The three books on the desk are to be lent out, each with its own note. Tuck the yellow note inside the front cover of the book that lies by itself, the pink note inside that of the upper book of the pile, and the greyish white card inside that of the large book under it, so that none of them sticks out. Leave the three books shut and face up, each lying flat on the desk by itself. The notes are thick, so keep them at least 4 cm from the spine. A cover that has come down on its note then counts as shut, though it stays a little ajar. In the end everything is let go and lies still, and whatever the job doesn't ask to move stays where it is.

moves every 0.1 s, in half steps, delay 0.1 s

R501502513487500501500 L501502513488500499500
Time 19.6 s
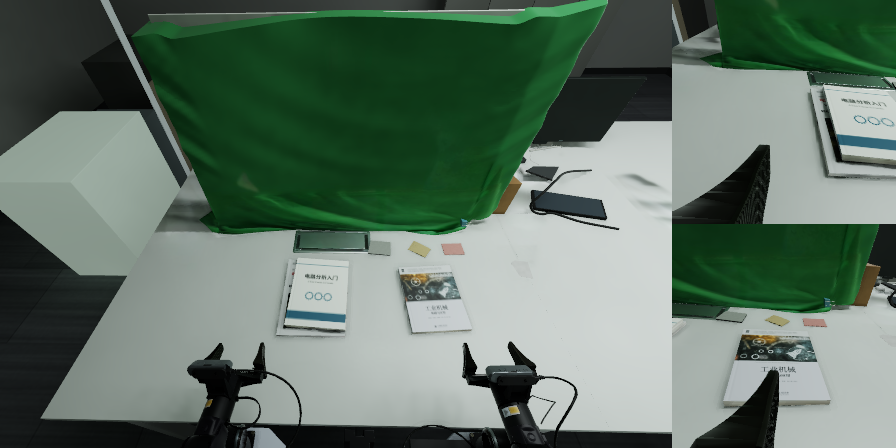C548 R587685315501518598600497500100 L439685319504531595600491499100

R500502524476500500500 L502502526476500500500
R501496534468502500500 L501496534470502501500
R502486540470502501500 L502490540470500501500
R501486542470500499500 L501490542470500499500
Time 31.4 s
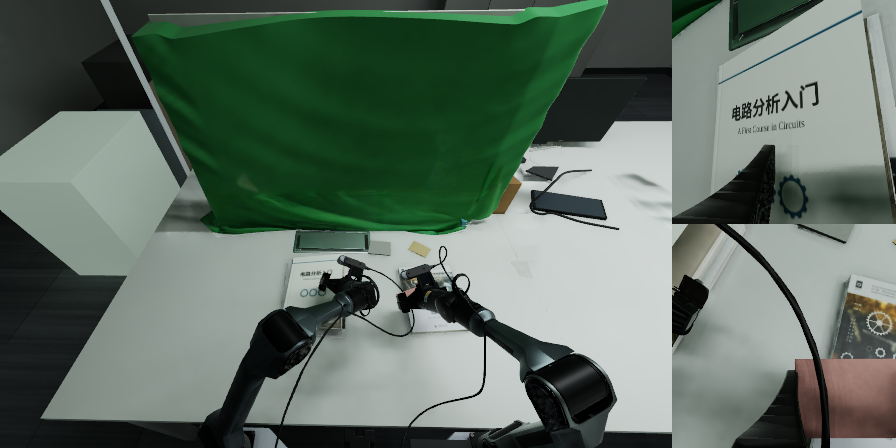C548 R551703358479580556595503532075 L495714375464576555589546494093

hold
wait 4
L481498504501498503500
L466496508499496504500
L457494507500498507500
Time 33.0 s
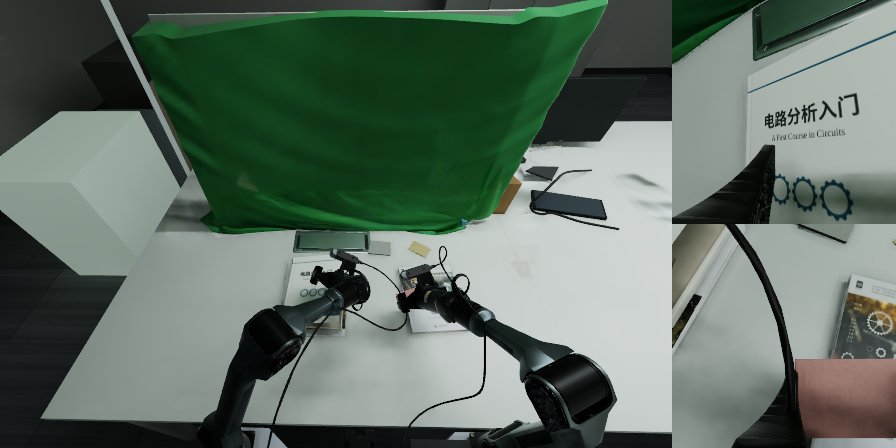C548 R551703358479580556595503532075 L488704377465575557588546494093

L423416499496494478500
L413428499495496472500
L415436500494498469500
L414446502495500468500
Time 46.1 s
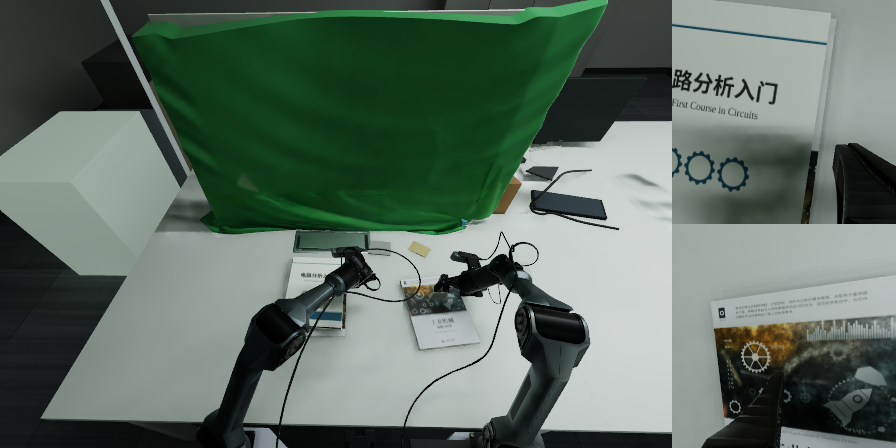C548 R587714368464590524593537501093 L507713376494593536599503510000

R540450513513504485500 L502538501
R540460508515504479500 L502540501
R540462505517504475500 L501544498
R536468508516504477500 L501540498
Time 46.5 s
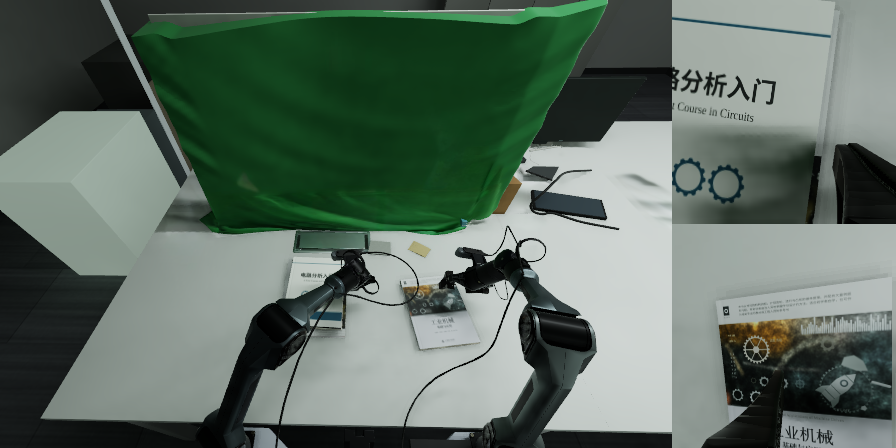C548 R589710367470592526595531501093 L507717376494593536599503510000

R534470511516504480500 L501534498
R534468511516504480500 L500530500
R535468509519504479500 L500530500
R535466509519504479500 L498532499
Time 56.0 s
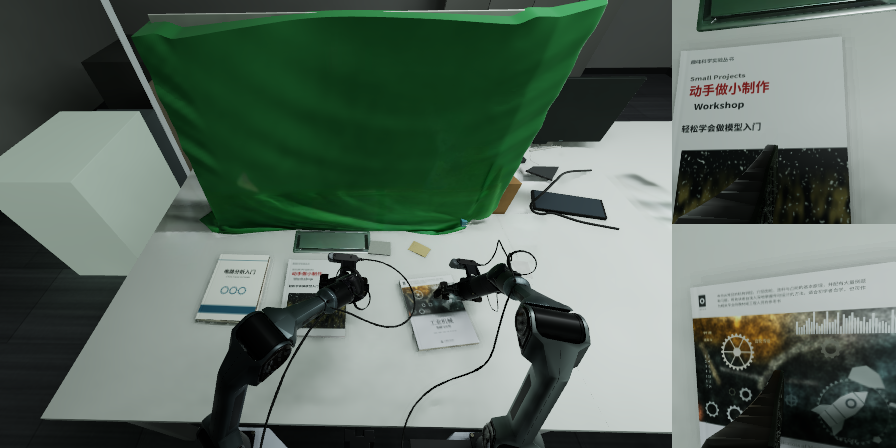C548 R587722367466590528594534506093 L500710373487584553599516499090

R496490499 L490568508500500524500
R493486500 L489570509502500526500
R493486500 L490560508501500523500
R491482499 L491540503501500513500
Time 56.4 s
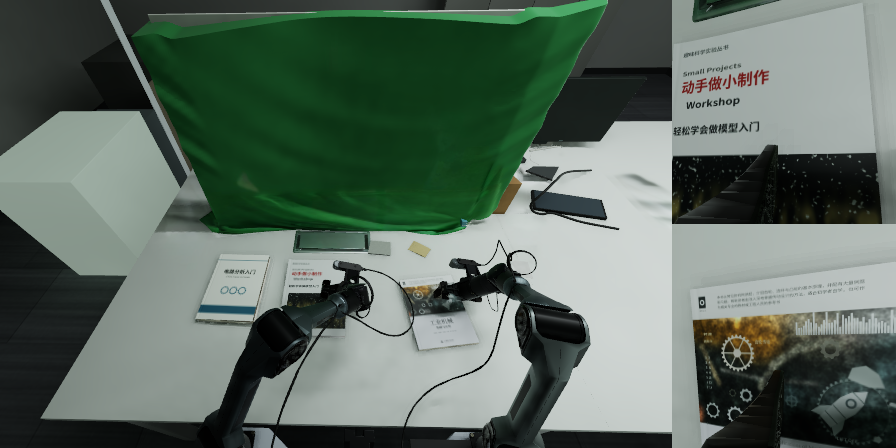C548 R586722367466590528594534505093 L498723374475581553595530498090

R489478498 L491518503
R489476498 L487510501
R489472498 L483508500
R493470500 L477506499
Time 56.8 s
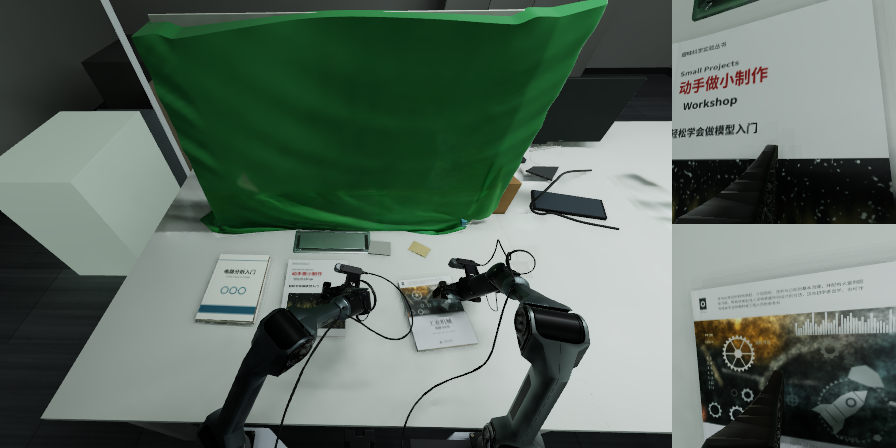C548 R585721366465590527594535504093 L498724374474580554595532499090

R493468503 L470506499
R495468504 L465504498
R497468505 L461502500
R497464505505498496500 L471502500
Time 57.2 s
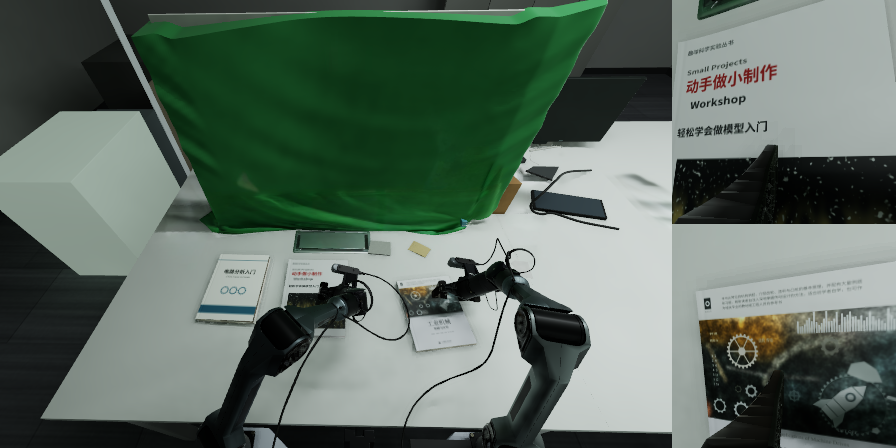C548 R584719366465590526593535504093 L494724374474580554595532498090

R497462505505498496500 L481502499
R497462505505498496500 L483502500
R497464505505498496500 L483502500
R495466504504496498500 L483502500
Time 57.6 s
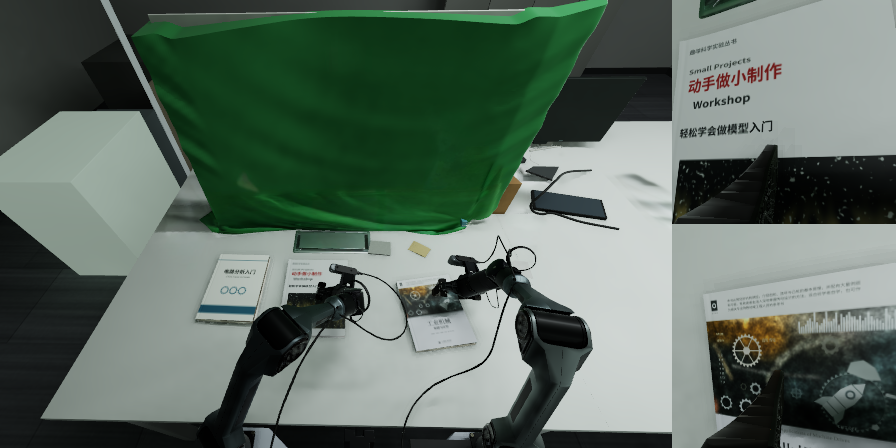C548 R584717366466590526594535504093 L494724374475580554595532497090

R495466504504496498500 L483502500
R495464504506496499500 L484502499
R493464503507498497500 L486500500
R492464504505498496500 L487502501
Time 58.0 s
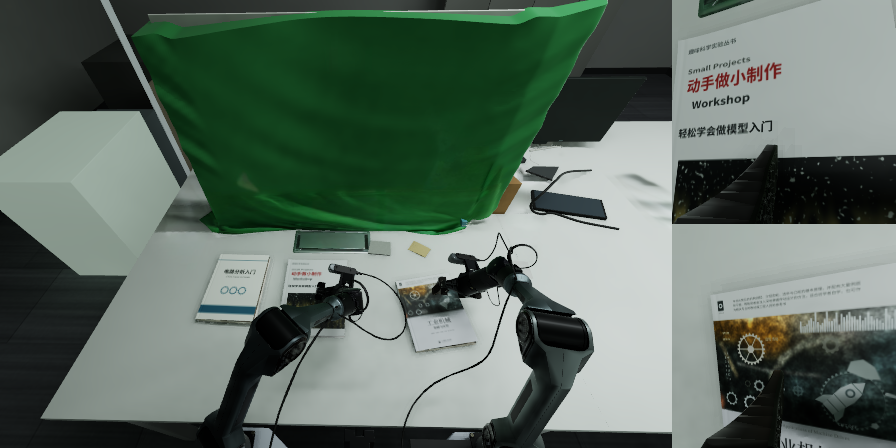C548 R583714366465590526594535504093 L494724374475581554595531497090

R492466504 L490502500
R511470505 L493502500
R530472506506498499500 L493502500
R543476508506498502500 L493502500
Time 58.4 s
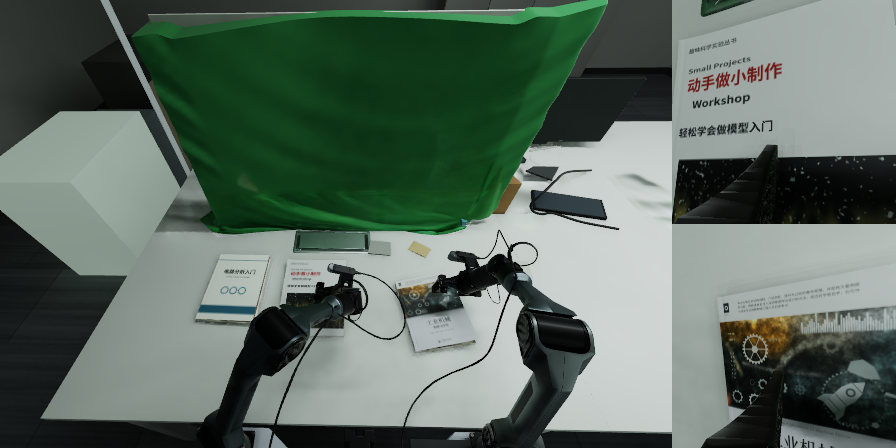C548 R583712366465590525594535504093 L493724374475581554595531498090

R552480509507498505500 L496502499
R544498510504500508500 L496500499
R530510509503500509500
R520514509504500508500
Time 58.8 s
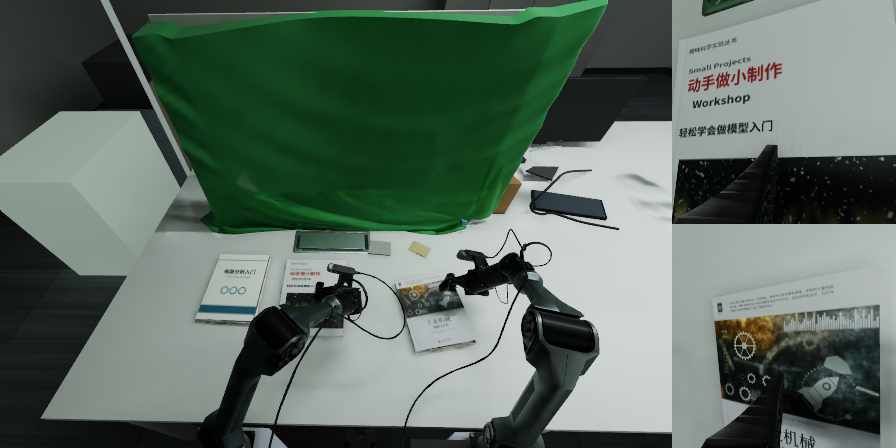C548 R588712366460588525591540504093 L493724374475581554595531498090

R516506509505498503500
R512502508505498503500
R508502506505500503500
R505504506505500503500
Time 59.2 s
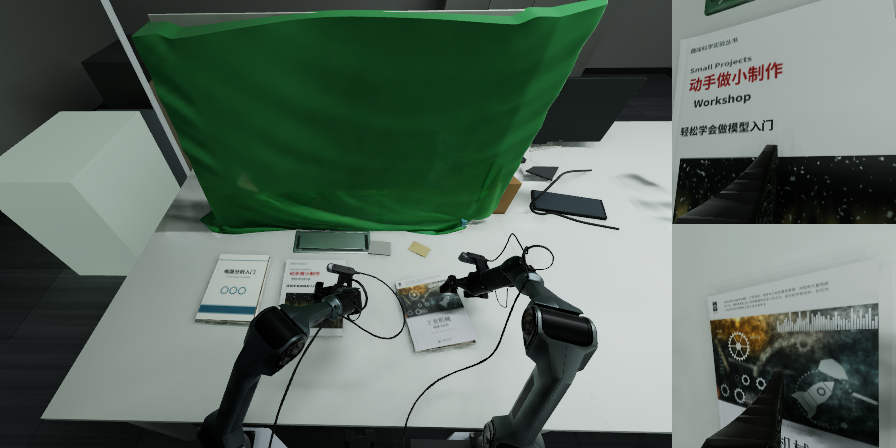C548 R589715366456587524590544504093 L492724374474581553595531498090

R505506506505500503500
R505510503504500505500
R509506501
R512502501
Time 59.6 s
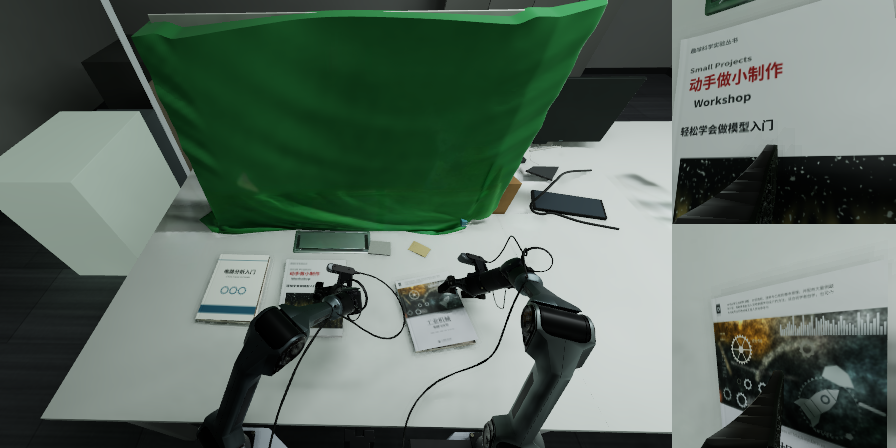C548 R587716367453585525588548505093 L492724374474581553595531498090

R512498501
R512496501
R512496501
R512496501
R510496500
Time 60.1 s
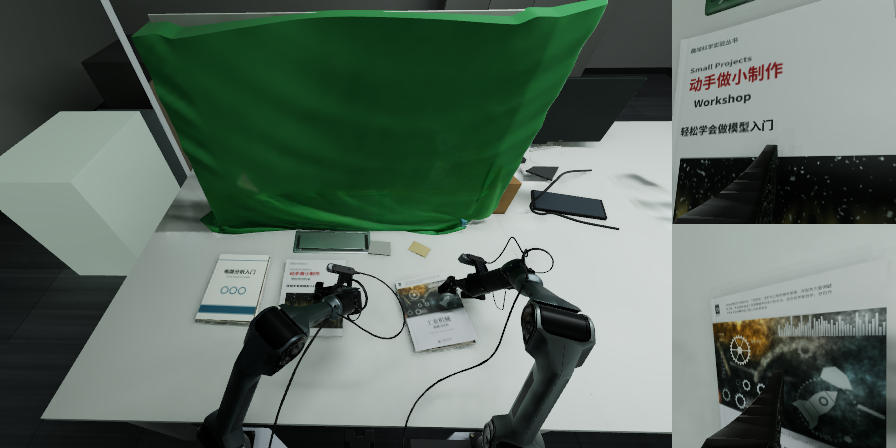C548 R588717367453584525588548505093 L492724374474581553595531498090

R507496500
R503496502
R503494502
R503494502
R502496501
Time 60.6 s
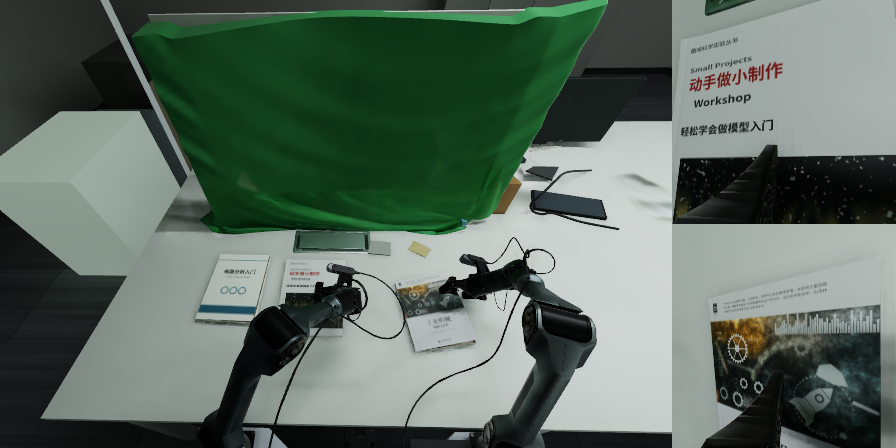C548 R589716367453584525588548505093 L492724374474581553595531498090

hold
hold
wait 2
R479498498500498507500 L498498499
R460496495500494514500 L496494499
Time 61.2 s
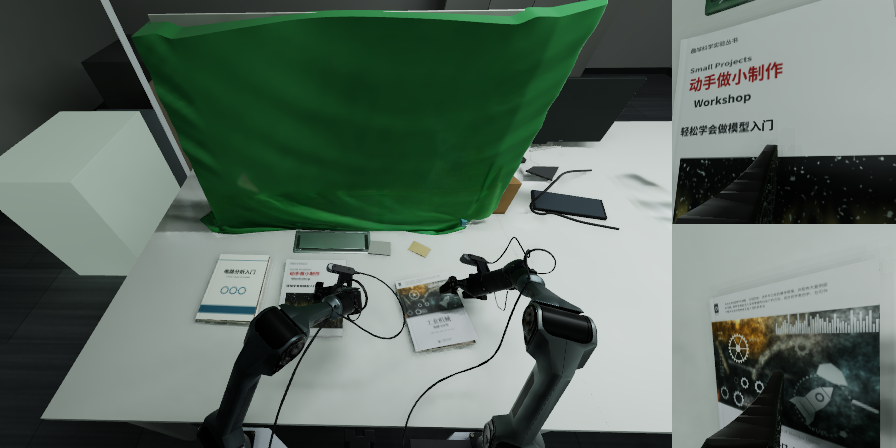C548 R589716367453584526588548505093 L492724374474581553595531498090

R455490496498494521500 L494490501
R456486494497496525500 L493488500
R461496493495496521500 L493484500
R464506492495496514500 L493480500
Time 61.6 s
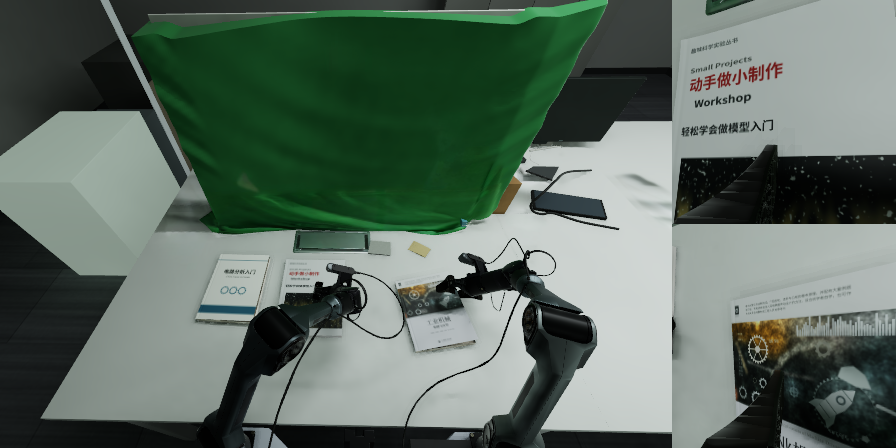C548 R584714367445579526583556506093 L492723374474581553595532498090

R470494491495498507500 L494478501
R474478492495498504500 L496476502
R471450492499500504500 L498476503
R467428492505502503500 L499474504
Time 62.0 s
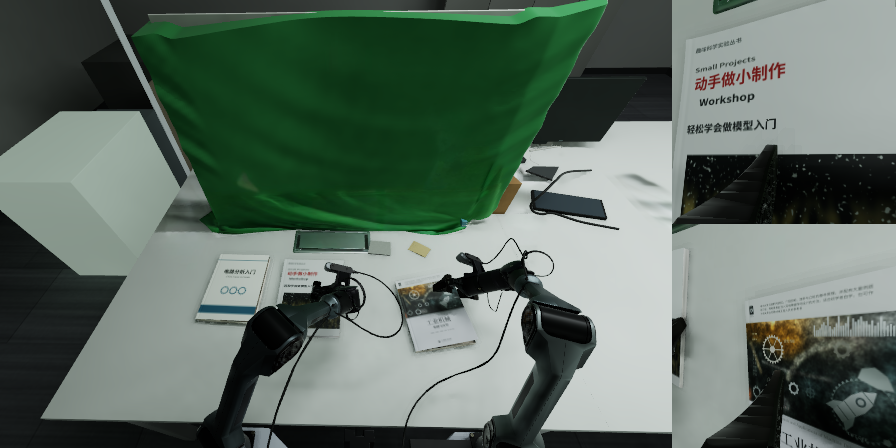C548 R581711367444578527582557505093 L490722374473581552594533498090

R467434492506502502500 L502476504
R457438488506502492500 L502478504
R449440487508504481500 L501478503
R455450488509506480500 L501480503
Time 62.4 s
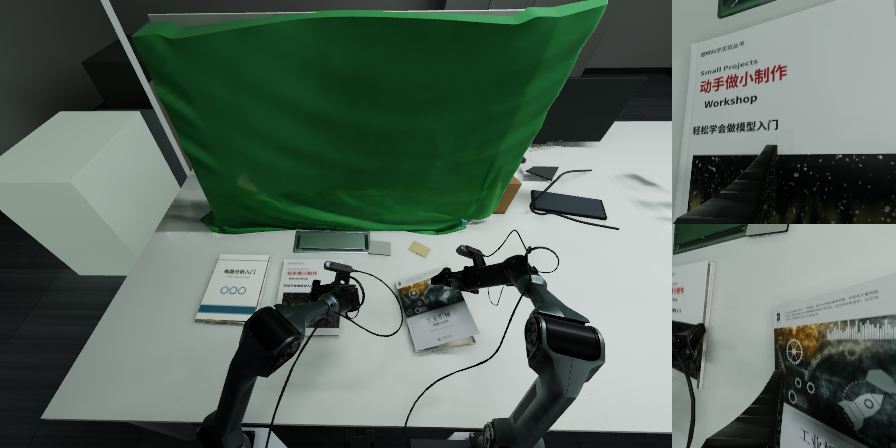C548 R575699365447579532584553508093 L490720374473581552594533498090

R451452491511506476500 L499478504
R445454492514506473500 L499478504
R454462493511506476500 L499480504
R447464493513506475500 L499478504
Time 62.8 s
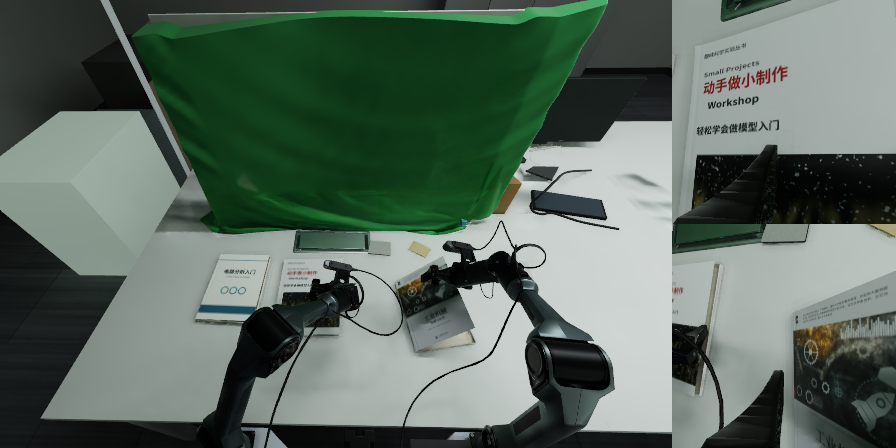C548 R566691364460583539591540510093 L490719374473581552595532498090

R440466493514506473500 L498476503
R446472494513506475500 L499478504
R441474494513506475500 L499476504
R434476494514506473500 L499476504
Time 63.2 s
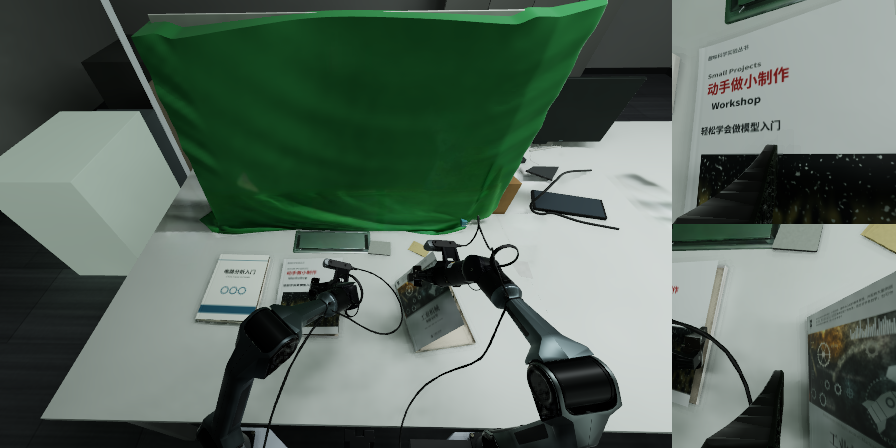C548 R557687362473585545596525511093 L489717374473581552595533498090

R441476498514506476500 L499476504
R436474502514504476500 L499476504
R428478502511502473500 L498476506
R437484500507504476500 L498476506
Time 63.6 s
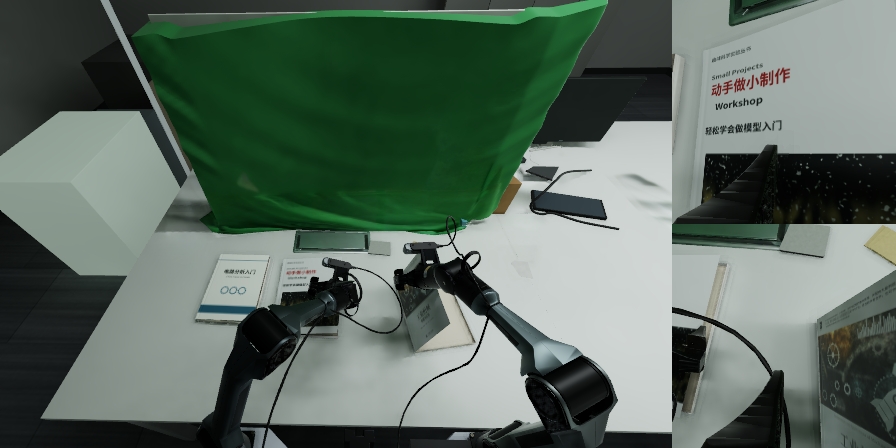C548 R546684361486585551599510512093 L489715374473581552595533498090

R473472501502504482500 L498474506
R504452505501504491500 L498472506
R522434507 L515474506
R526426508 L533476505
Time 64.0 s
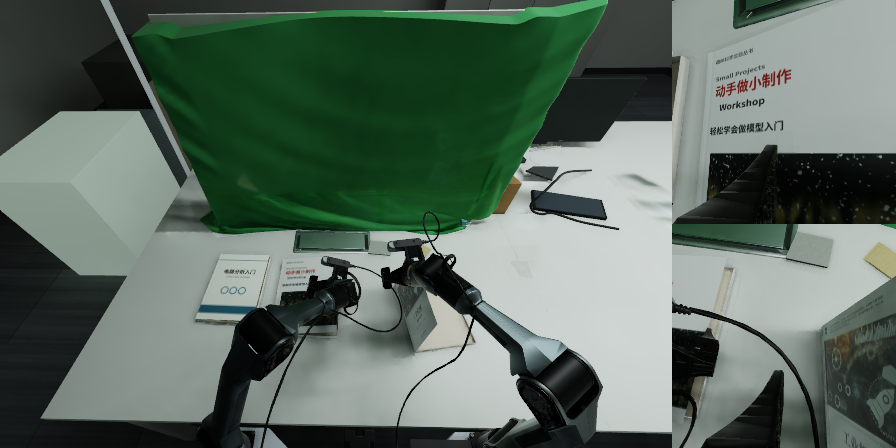C548 R543678361492585552599503511093 L488713374473581552594533498090

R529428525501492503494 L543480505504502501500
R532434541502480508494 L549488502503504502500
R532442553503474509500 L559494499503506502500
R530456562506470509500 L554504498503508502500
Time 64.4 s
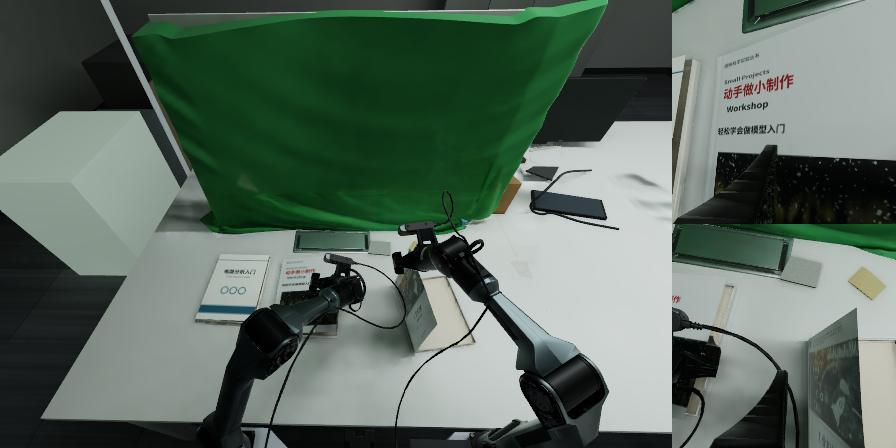C548 R549666367485583553598506518088 L490712374467580551593537501090

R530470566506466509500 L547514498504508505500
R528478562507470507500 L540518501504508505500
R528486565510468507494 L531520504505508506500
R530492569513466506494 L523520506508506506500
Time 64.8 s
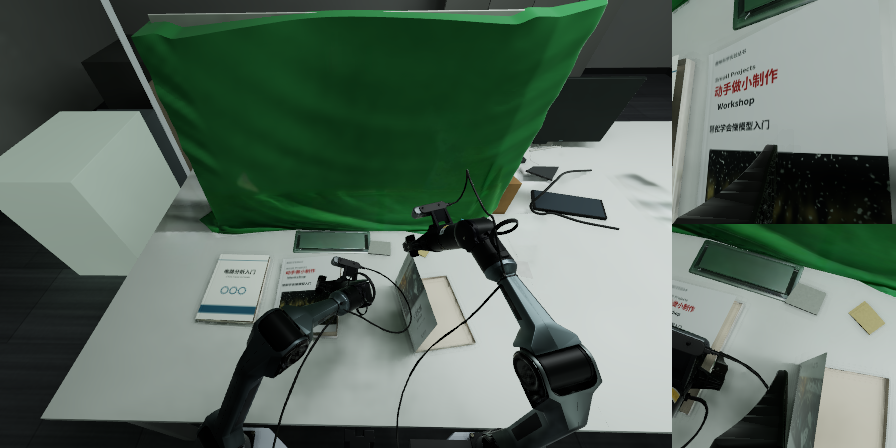C548 R555661378472580554593510535085 L492717374462578550590544499090

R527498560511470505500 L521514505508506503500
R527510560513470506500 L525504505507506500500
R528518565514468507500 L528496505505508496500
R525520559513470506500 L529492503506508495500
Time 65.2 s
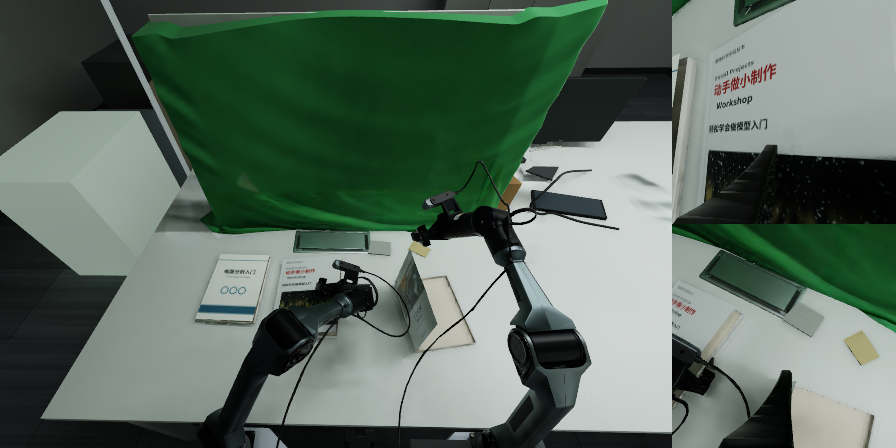C548 R561662388460574554586509551083 L491720374459576550588548500090

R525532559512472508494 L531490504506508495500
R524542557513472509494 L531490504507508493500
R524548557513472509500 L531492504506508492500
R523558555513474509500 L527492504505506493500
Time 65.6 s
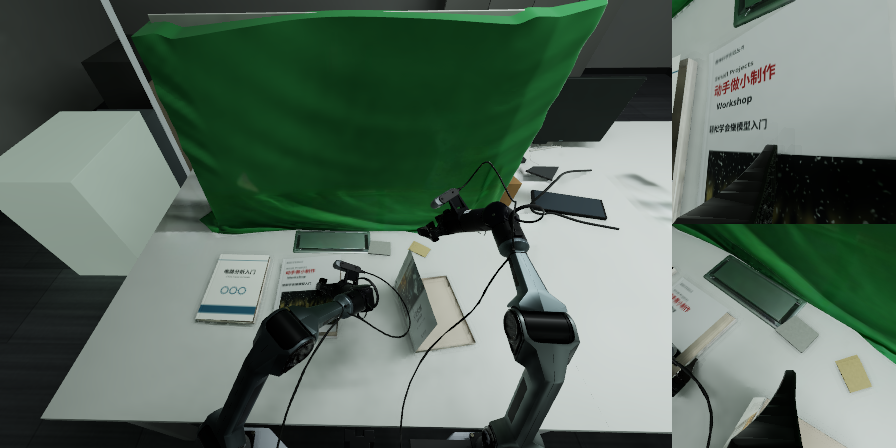C548 R567669398449568552577509563078 L492719374459575551588548500090

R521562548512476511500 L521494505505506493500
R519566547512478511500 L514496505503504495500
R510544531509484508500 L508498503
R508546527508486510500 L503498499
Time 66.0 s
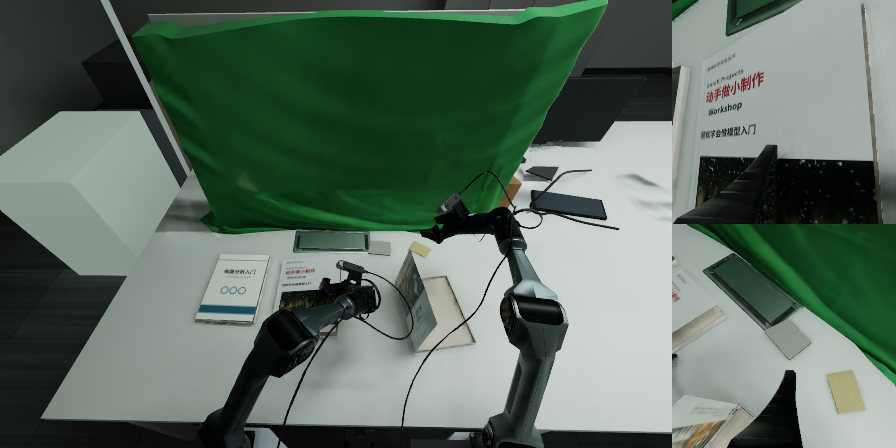C548 R571681406440563550569508572078 L494719374462576554589545498090

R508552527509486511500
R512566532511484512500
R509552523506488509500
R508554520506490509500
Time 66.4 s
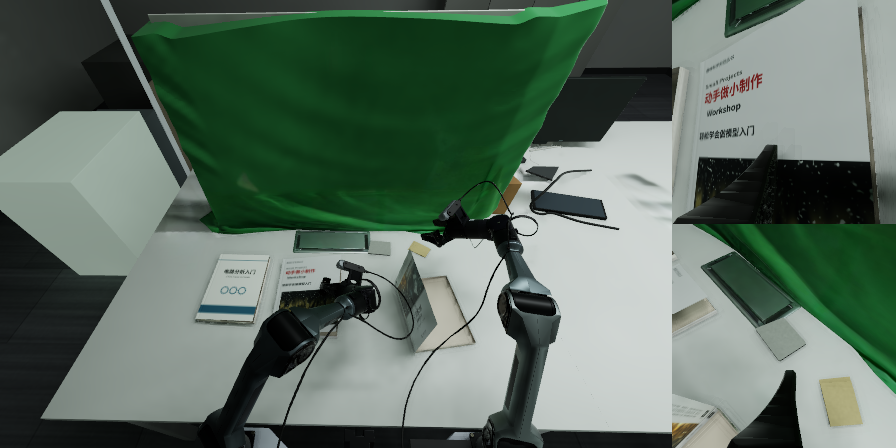C548 R573691411435557550564508576078 L495719374463576554589545498090

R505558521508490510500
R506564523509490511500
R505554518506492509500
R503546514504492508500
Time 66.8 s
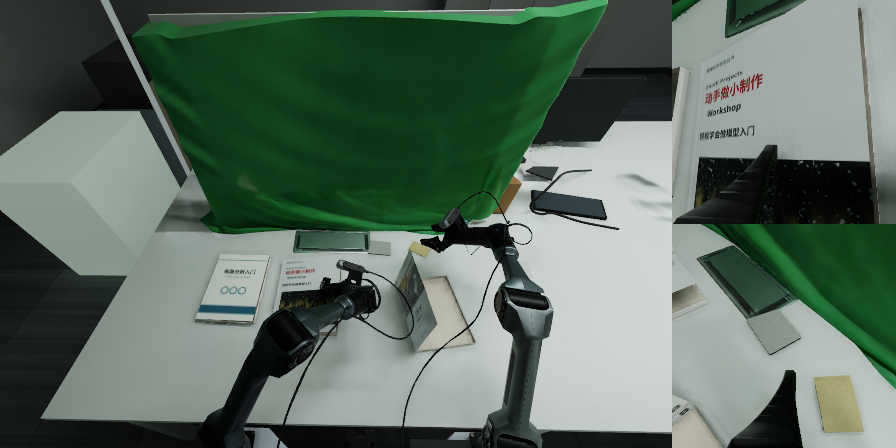C548 R575701414431553549561507579078 L495719374463576554589545498090

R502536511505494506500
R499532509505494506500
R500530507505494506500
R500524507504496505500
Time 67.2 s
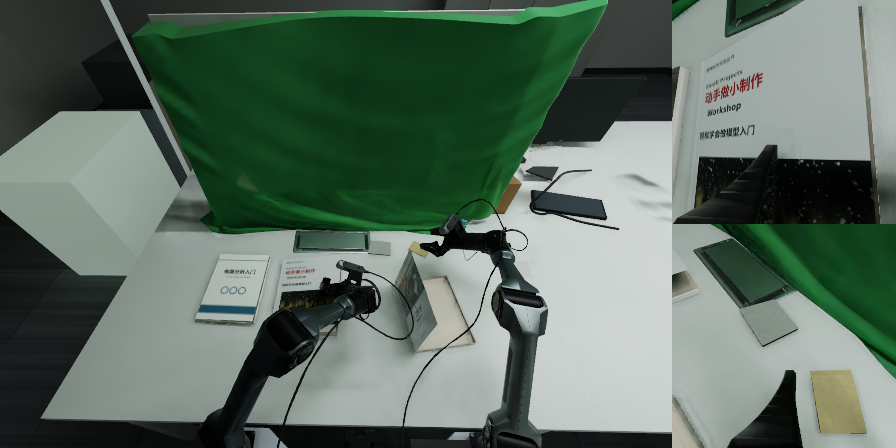C548 R576708416429550549559506580078 L495719374463576554589545498090

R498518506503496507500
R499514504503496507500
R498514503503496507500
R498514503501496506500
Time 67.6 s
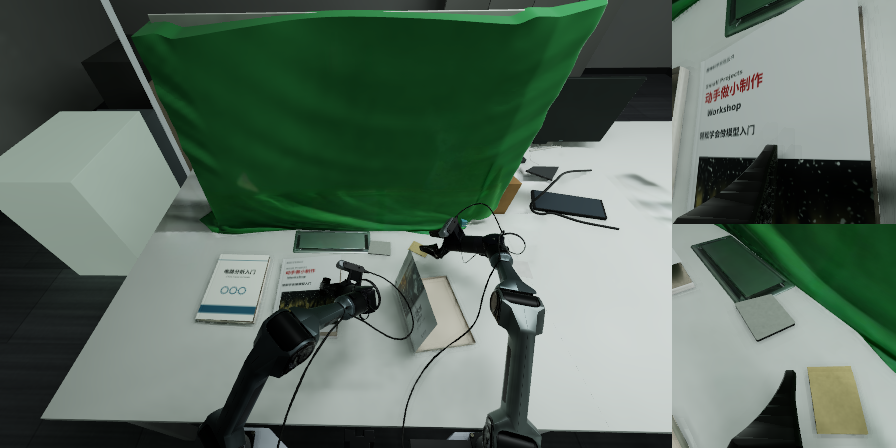C548 R576711417428548549559506581078 L495719374463576554589545498090

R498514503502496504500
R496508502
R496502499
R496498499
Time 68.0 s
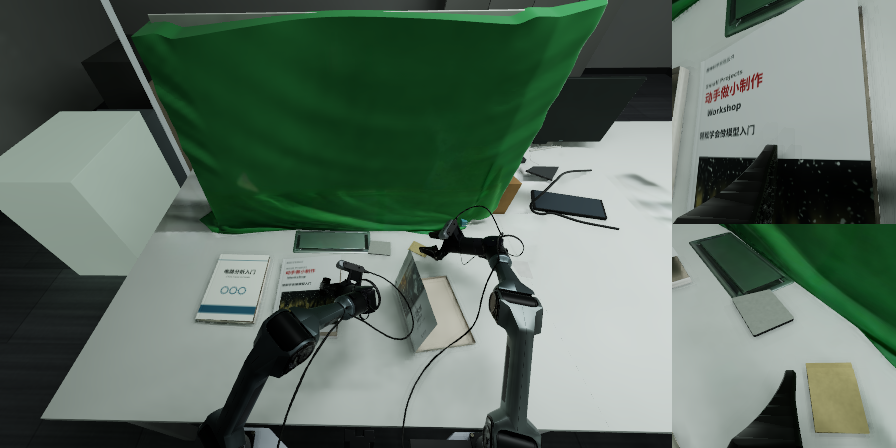C548 R577713417427548549558505581078 L495719374463576554589545498090

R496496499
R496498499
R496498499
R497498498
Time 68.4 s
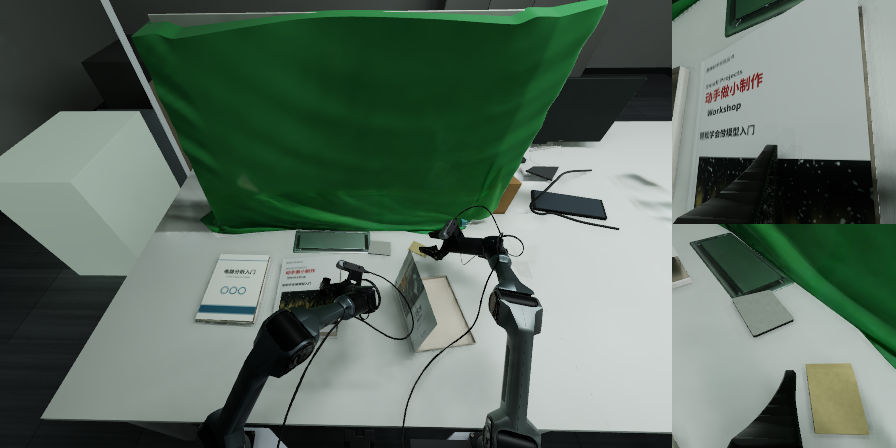C548 R576713417427547549558505581078 L495719374463576554589545498090

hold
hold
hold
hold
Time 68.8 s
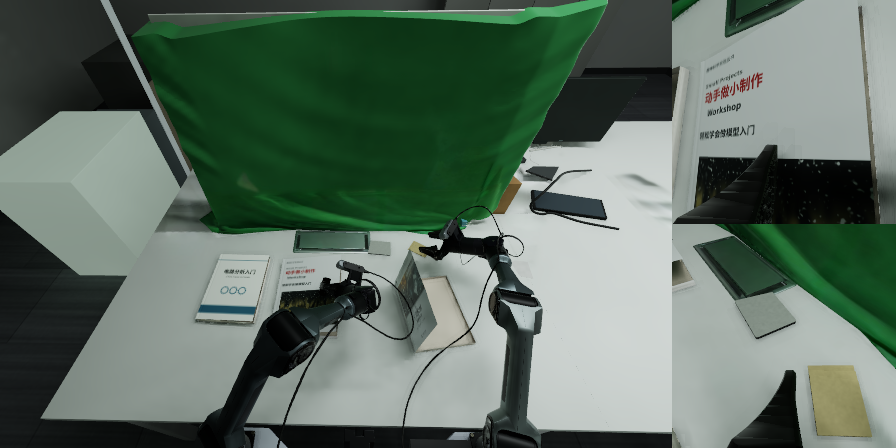C548 R576713417426547548557506582078 L495719374463576554589545498090

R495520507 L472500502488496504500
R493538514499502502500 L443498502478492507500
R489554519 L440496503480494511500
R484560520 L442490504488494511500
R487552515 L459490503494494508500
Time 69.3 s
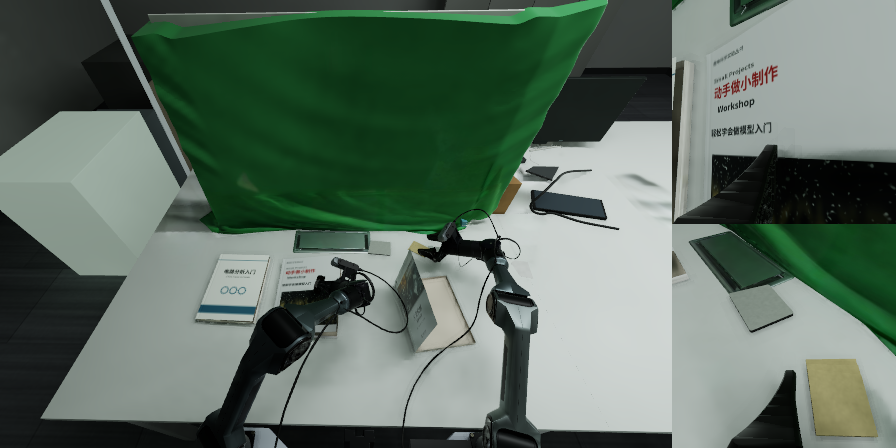C548 R576720419426546548558508581078 L488718375459578547588548496090

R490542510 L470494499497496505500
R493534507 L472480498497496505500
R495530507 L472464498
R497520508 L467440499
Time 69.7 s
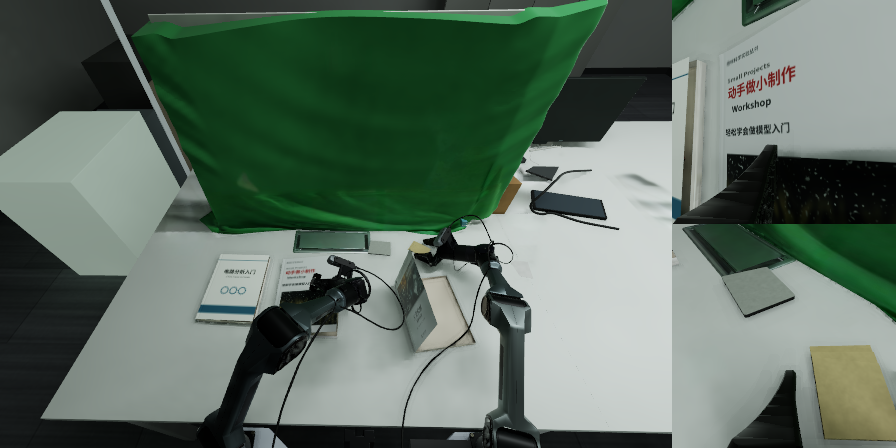C548 R574726419425546548557508582077 L486715375459578547587549495090

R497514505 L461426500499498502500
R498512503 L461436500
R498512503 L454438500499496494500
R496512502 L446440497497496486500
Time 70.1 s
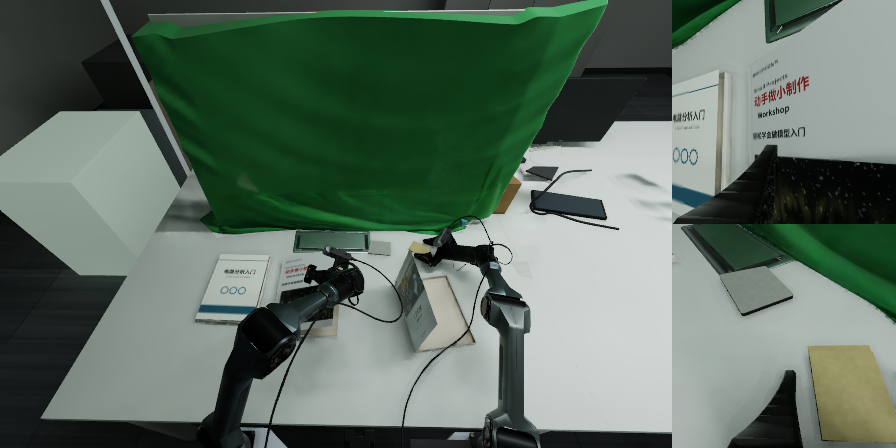C548 R574726420425545548557507582077 L482703375460578549588548495090

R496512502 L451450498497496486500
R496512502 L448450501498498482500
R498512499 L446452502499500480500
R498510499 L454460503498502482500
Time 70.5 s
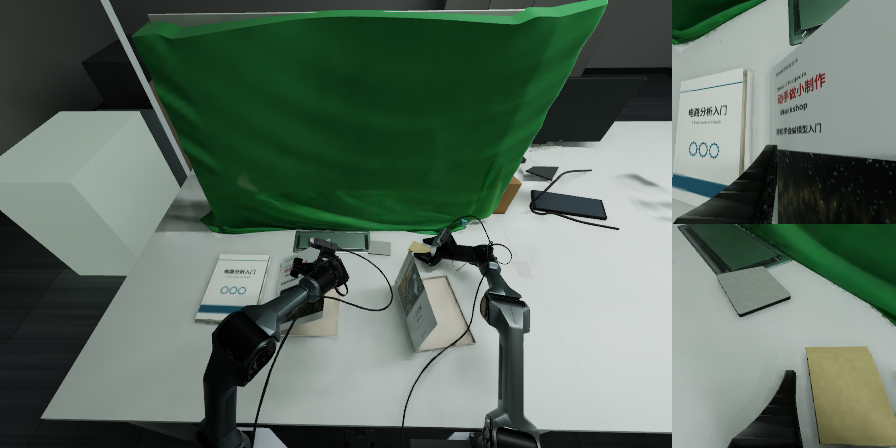C548 R574726420426545549558506581077 L474693375467581548592539498090

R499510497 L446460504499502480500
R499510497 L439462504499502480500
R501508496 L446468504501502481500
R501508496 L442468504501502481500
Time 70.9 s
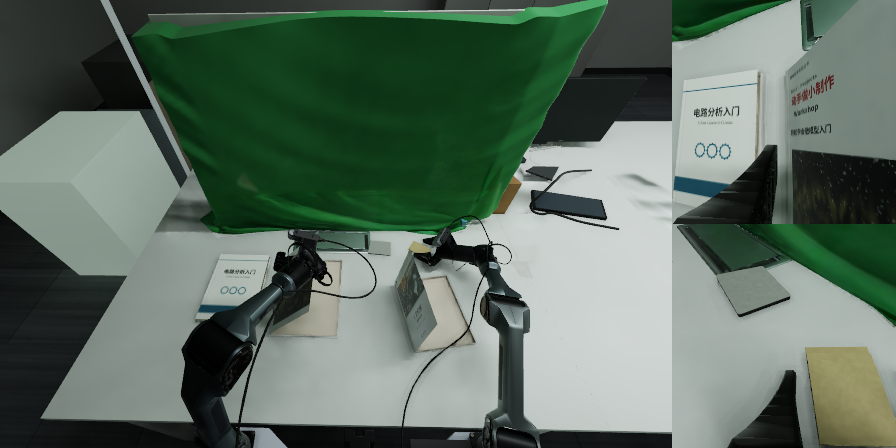C548 R574726420426545549558506581077 L465686375476584549596529497090

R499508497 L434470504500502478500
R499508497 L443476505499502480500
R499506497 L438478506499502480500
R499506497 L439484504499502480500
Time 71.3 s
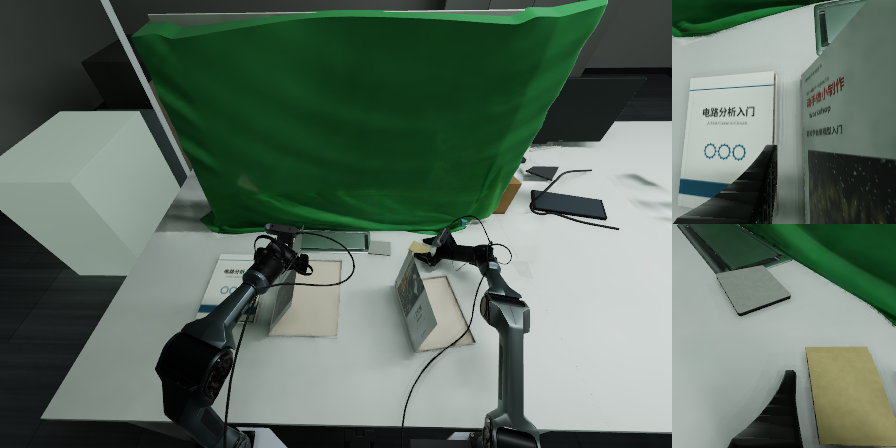C548 R574727420426545549558505582077 L455681376485586549598519498090

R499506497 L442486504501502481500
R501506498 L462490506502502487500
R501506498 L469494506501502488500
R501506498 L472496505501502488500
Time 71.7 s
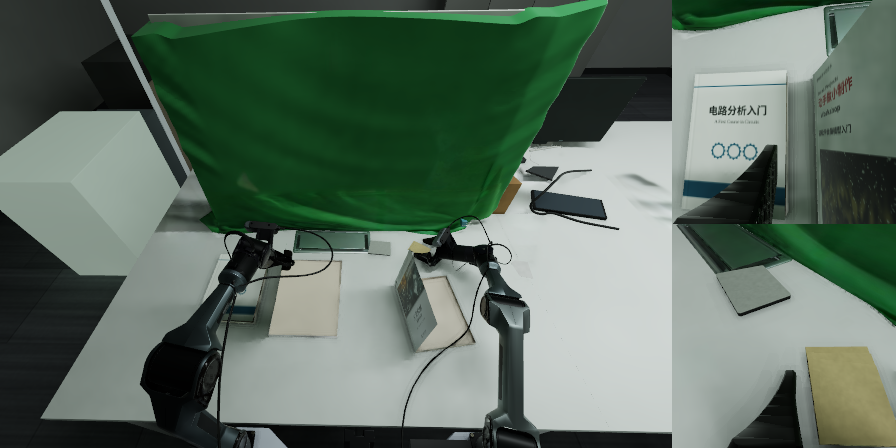C548 R574727420426545550558505581077 L447679376492587548599511498090

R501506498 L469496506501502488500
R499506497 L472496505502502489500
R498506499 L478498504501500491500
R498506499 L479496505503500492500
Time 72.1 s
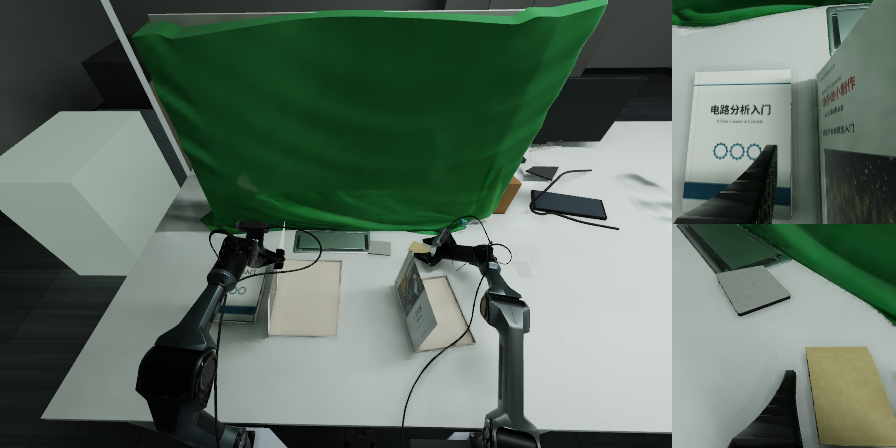C548 R574727420426546550558505581077 L443679376497588548600505497090

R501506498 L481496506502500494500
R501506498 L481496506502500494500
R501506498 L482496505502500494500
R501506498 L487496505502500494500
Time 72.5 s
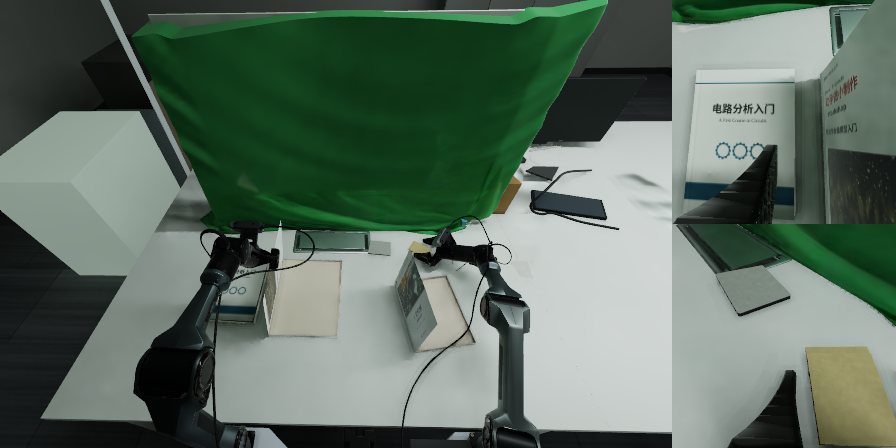C548 R574727420426546550558505581077 L440679376499588548600503497090

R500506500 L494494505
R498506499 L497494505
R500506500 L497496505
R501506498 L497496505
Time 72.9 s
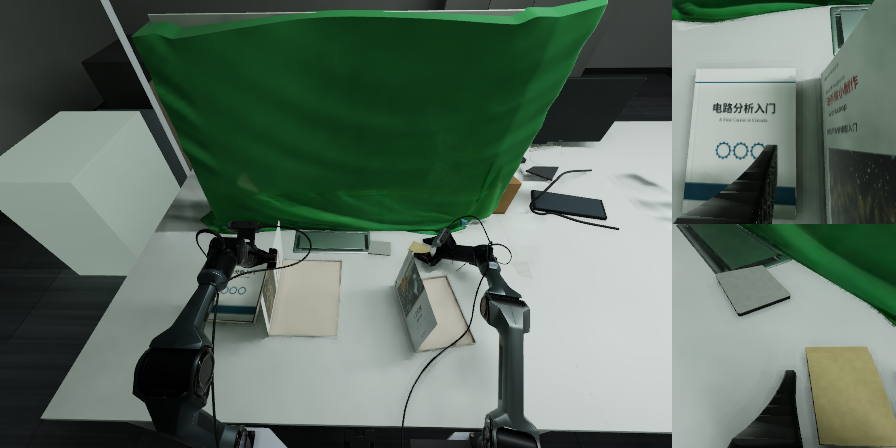C548 R574727420426546550558505581077 L440679376500588547600501497090

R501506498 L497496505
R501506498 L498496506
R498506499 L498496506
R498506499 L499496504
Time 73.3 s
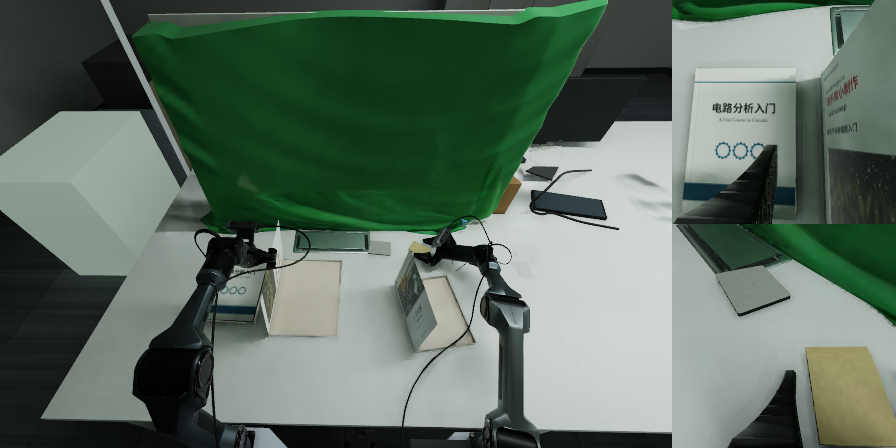C548 R574727420426546550558505581077 L439679376501588548600501497090

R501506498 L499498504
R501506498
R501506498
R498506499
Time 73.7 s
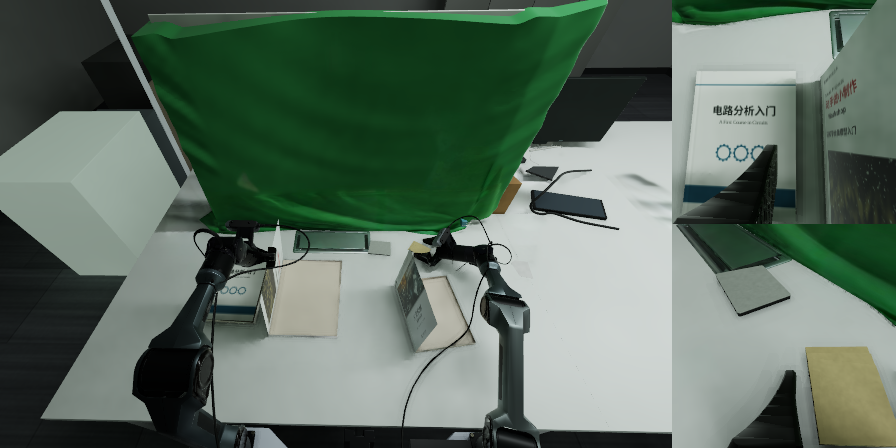C548 R574727420426546550558505581077 L439678377501587548600500497090

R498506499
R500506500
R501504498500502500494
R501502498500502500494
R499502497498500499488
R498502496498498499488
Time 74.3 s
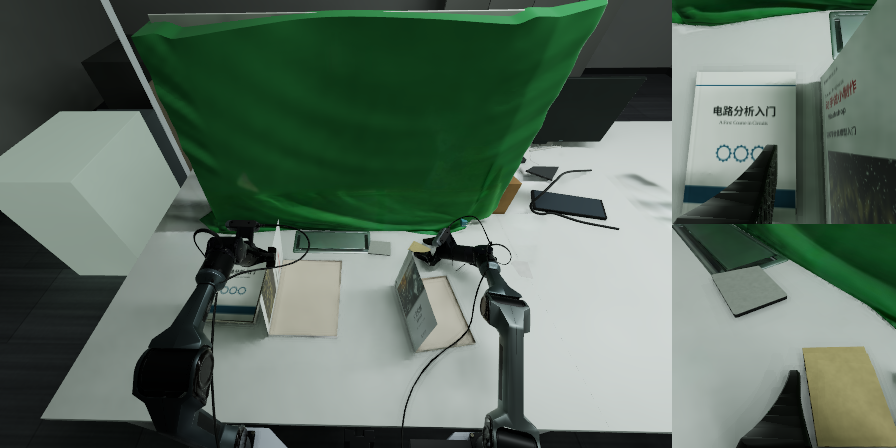C548 R575727421427546551560505580068 L439678377501587548600500497090

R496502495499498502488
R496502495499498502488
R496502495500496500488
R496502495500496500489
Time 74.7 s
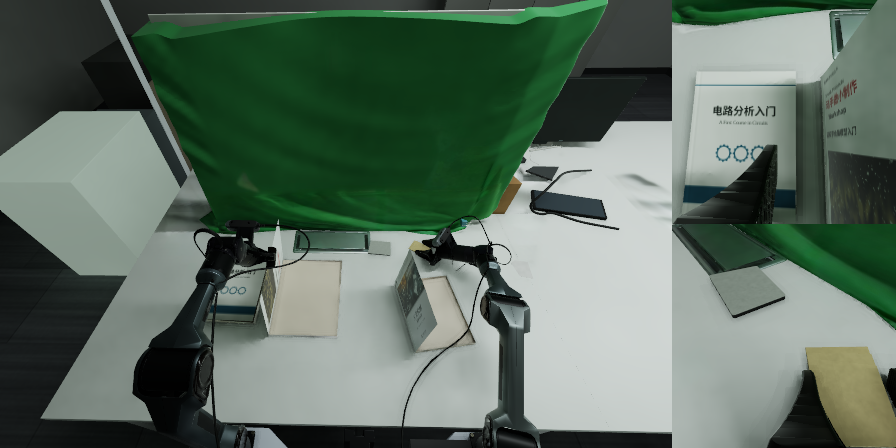C548 R575727421427546551560505580050 L439678377501588548600500497090

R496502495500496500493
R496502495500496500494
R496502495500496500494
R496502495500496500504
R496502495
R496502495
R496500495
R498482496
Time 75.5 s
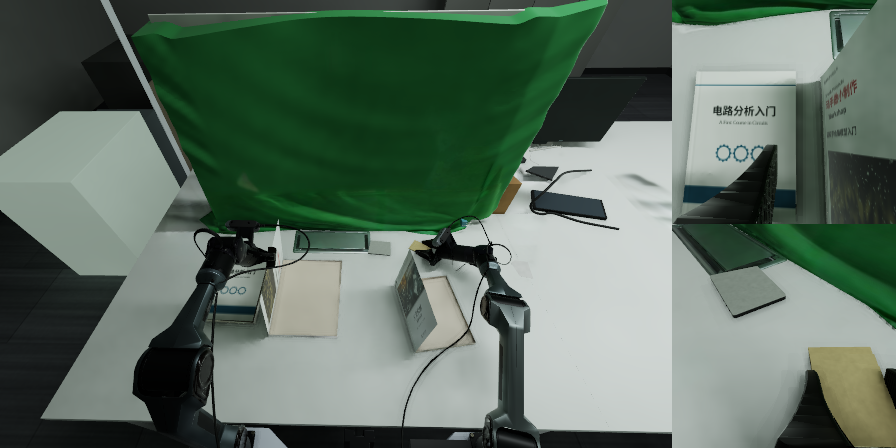C548 R575727421427546551560506580049 L439678377501588548600500497090

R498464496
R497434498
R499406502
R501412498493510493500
